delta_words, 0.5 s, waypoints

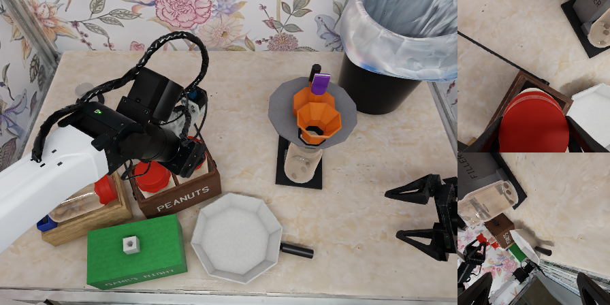R 306 589 206, -73 62 29, 35 70 -62, 92. L -96 550 329, 29 87 39, 81 0 -59, 67. Camera 710, -2 86 51, 100 2 0

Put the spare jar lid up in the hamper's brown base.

R open 1 L down 23 away 2 tipaway 1 tipright 1 close 11
